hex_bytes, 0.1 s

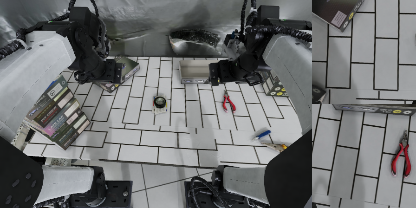R 221 369 388, -4 88 48, 100 0 8, 93. L -173 370 400, 2 88 48, 100 1 -6, 84. Camera 580, -1 79 62, 100 2 0

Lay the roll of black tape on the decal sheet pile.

8008008008008008000057FB8058028058077FC190
